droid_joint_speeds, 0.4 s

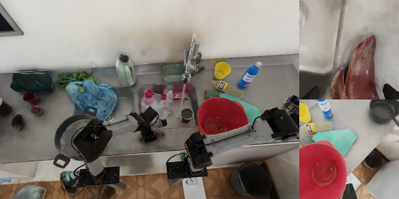R joints -82 80 102 -77 -24 -30, 110 -530 348, 47 -46 -76, -70 -71 0, 0. L joints -50 102 57 -29 9 28, 210 -60 26, 6 -31 -95, -98 -19 0, 88. Camera -129 -40 988, 51 -2 -86, -7 -100 -2

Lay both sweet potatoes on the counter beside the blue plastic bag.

[0.00, 0.00, 0.00, 0.00, 0.00, 0.00, 1.00, 0.00, 0.00, -0.01, 0.01, 0.01, 0.00, 0.30]
